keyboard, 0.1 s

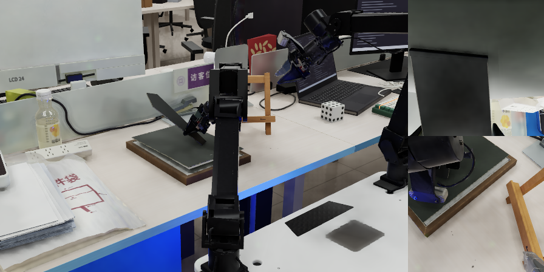R 221 399 1394, -77 64 5, 7 0 100, 85. L -46 541 1348, -70 67 23, -26 5 -96, 45. Camera 627, 0 39 92, 100 0 0

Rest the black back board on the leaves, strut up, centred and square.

R> x1 L> f3 x45
